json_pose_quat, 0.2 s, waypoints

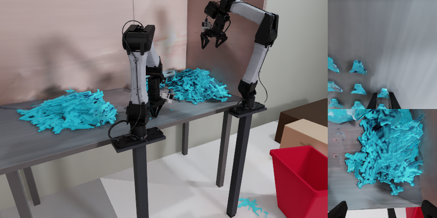R 272 -258 312, 44 -1 -90, -1 -100 0, 95. L 182 144 14, 0 0 -100, -99 -17 0, 15. Camera -767 620 505, 80 -45 -40, -49 -87 0
{"right": {"position": [0.272, -0.258, 0.312], "rotation": [0.001, 0.974, -0.007, 0.227], "gripper": 0.095}, "left": {"position": [0.182, 0.144, 0.014], "rotation": [0.001, 0.764, -0.645, -0.001], "gripper": 0.015}}

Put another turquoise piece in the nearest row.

{"left": {"position": [0.182, 0.145, 0.014], "rotation": [0.002, 0.763, -0.647, 0.005], "gripper": 0.014}}
